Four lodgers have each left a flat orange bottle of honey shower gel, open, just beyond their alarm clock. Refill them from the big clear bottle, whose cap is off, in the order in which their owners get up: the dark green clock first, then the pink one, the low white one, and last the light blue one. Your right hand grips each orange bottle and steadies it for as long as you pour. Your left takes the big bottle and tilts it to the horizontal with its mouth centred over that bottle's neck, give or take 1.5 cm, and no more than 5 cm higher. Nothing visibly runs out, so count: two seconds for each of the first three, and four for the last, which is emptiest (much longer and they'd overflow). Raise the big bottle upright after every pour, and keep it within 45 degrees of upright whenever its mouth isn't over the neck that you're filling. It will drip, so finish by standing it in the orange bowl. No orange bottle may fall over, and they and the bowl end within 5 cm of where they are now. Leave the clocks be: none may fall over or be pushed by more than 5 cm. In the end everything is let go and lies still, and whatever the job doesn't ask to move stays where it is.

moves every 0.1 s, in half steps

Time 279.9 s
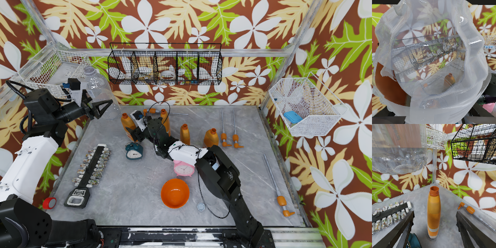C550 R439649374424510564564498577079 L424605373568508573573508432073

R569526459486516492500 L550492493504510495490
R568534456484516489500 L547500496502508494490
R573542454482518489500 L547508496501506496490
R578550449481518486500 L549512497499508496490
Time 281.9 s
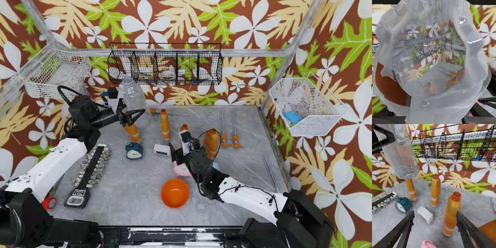C550 R494643346457514589590503543079 L456614369582504557557504418073

R572584470480518482500 L543542503499506498490
R565578481481518485500 L543544503496506499490
R562576486483516485500 L543542501498504499490
R553580488483514485500 L537536500
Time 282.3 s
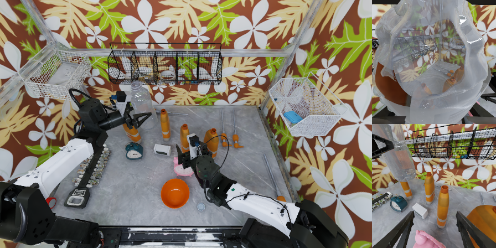C550 R501645343463514592593503537079 L462618369584505554554503416073

R540574498485512486500 L540542498498504499490
R525566509485508488500 L535540501498504499490
R520566512485506488500 L533538501
R513574514483504485500 L529534500
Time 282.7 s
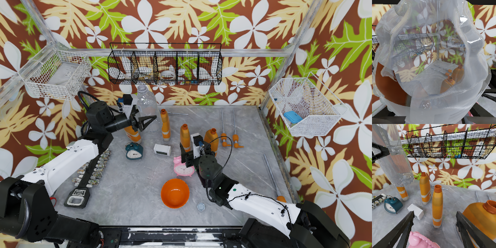C550 R505645345467514594595504532079 L466622368585505552552503414073

R506574510483502485500 L523528500499502498490
R504574509483502485500 L518522501
R504568509483500485500 L518520501499502498490
R503564511483500485500 L519522499
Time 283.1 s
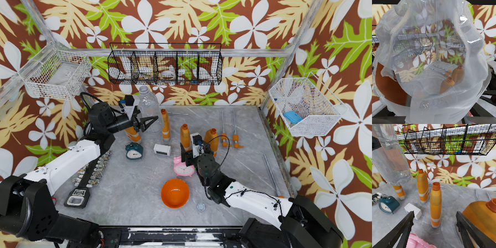C550 R505649348469516594595503531079 L468622368586504551551503414073

R503562511483500485500 L519524497
R500560506485500486500 L517526498498502499490
R502560501485500486500 L515524500
R503558497485500488500 L512524501
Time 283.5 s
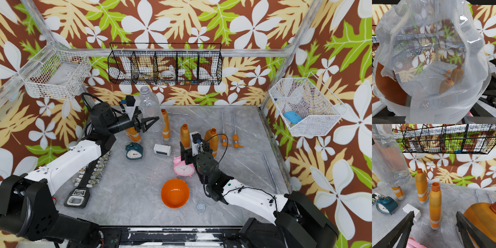C550 R504650350470517594595502530079 L469622368586504551551503414073

R505556495485500488500 L512524501
R505554495485498488500 L512522501
R505556495485498488500 L513524499
R505554495485500488500 L510520501
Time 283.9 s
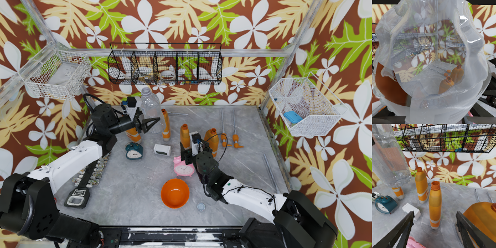C550 R504651350470519593595502531079 L470625368586504550550503413073

R506546493487500488500 L506512500
R506534493490500491500
R504522495495500495500 L500496500
R504514495
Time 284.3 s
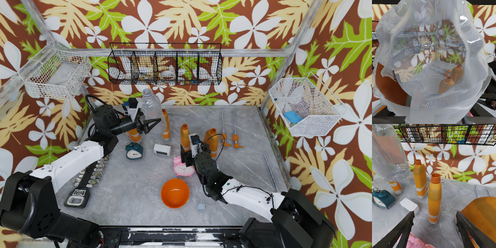C550 R505655350470524593595499531079 L470625368586504550550502414073

R503508497
hold
hold
hold
R494498515503500503500 L504512499498500508490
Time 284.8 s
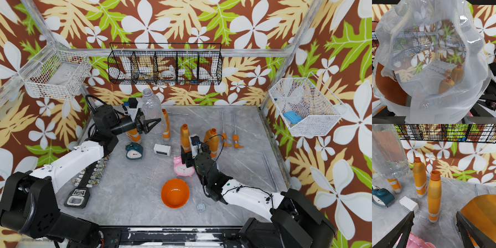C550 R505657349471525592595499531079 L470625368586504550550502414073

R487496532 L510524501496500515490
R484500552505500504500 L512544501493500525490
R478488565509502506500 L514556504491500533490
R475476568512500509500 L511562505491498539490
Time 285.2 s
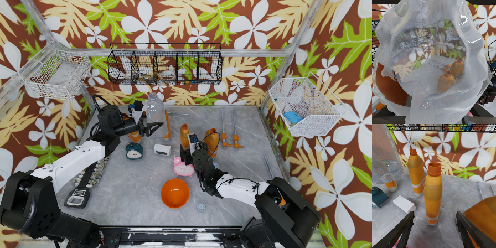C550 R504663355472528592596498530079 L472632367585515550550504413073

R474474565512500508500 L509568505490498543490
R479472554512500508500 L508570500491500547490
R482474545511500505500 L508570500491500547490
R489476526507500504500 L506566500493502548490
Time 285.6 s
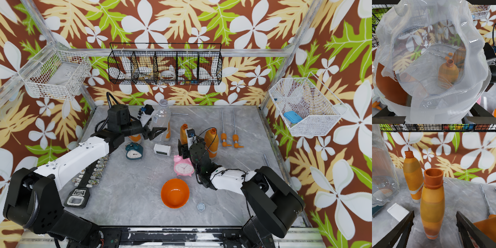C550 R502663362472526592596499529079 L475641368580534549549510413073

R494476513508500502500 L505564497493502550490
R496474507508500502491 L503558497495504548490
R496476507508500502491 L501552496495504548490
R496476507508500502490 L499544496496504545490
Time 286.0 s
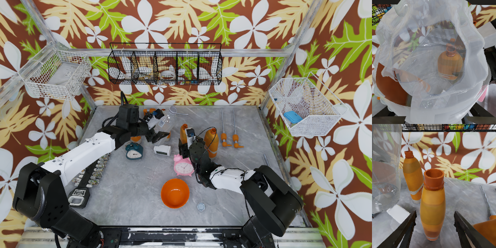C550 R501663363472526592596499529070 L477650368571552547545518413073

R496476507508500502495 L499540498497504543490
R496476507508498502491 L499536496498504539490
R496476507506498502493 L501534496496504536490
R496478507505500504460 L496536493494504536490
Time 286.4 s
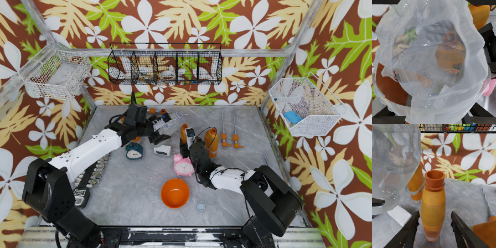C550 R501663363472526592596498530051 L478655367561564546541525412073

R498480508505500504460 L488538491494504538490
R498482506503500503473 L474524497497506543490
R498482506503500503481 L464510503501508550490
R498482506503502503481 L462492508504512553490
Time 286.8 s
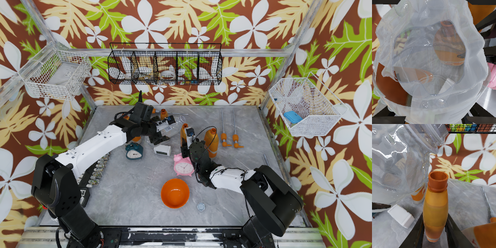C550 R501663363471526592595498530035 L476657369549574546534533412073

R499482504505502504481 L461484508508514556490
R499478504505502504490 L462482504508514556490
R499474502505502504490 L460484502507514558490
R499472502505502504490 L460480502507516558490
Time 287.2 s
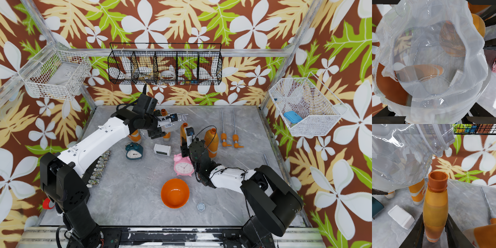C550 R501662364471525592595499530035 L473652372533579551520546414073

R501472502 L462476504509516558490
R502478501 L463472506511516557490
R502484499 L463470506511516557490
R502482499 L469466508514516556490
